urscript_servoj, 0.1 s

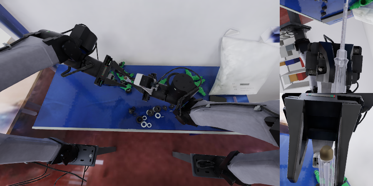R joints 43 100 38 63 -30 -21, 274 61 187, 31 95 2, 89 -29 35, 12. L joints -17 92 74 -58 65 -86, 261 77 209, -17 -89 -42, 91 -30 27, 35. Camera 58 -4 548, 42 6 -90, 7 -100 -4
servoj([0.7431, 1.7424, 0.6575, 1.1076, -0.5177, -0.3670]) # right
rq_move(221) # right
servoj([-0.2941, 1.6142, 1.2876, -1.0176, 1.1392, -1.4992]) # left
rq_move(157) # left

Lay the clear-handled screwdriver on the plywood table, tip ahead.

rq_move(238) # right
servoj([-0.2960, 1.5733, 1.2699, -0.9333, 1.1173, -1.5336]) # left
rq_move(159) # left
